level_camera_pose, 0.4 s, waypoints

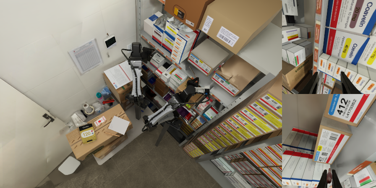R 384 981 590, 57 7 82, 22 95 -23, 10. L 85 957 798, 69 40 61, 18 -90 38, 39. Camera 1407, 0 90 44, 100 0 0
R596745397557507582522595477010 L521739450569540561518410538039

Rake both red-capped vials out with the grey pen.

R595743399554505584526594478000 L521739449569540561518410538040
